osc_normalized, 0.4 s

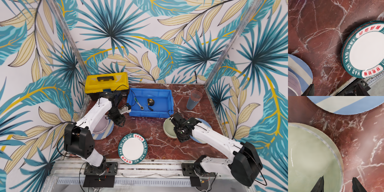R 191 -202 80, 18 -9 -98, -91 -40 -13, 42. L 242 202 147, -14 -16 -98, -67 -71 21, 56. Camera -105 49 886, 62 -1 -79, 1 -100 1

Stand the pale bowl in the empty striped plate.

[0.009, -0.003, -0.054, 0.000, 0.000, 0.000, 0.09, 0.000, 0.000, 0.000, 0.000, 0.000, 0.000, -0.20]
